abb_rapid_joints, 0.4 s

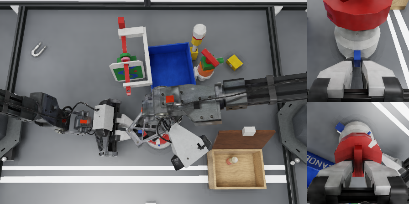R joints 1 21 -5 -1 74 -126, -18 -23 137, 1 3 -100, -62 79 2, 12. L joints -1 19 52 1 -41 0, -14 34 42, -3 -87 -49, -100 3 0, 10. Camera -158 -16 821, 29 1 -96, 0 -100 -1
T_ROB_R: MoveAbsJ [1.0,21.1,-4.7,-0.7,74.4,-125.5], vmax, fine, tool0;
T_ROB_R: g_MoveTo 11.9;
T_ROB_L: MoveAbsJ [-1.5,18.7,52.3,0.7,-41.4,-0.5], vmax, fine, tool0;
T_ROB_L: g_MoveTo 10.0;

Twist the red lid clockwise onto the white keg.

T_ROB_R: MoveAbsJ [1.2,21.7,-3.9,-0.8,74.2,-125.3], vmax, fine, tool0;
T_ROB_R: g_MoveTo 0.0;
T_ROB_L: g_MoveTo 0.0;
